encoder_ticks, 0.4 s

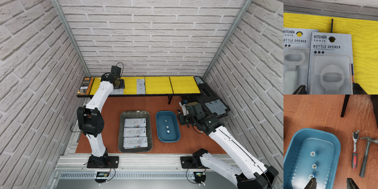R joints 26 54 50 -47 7 7, 248 -208 197, 61 16 -78, 27 -96 1, 42. L joints -11 107 104 -50 -10 -16, 488 240 234, 61 5 -79, 11 -99 2, 57. Camera -124 61 886, 63 -1 -78, 0 -100 1
2340,2657,2616,1509,2127,2132,42,1919,3268,3234,1478,1932,1866,57

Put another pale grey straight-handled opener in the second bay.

2340,2657,2616,1509,2127,2132,42,1902,3278,3249,1511,1983,1857,55
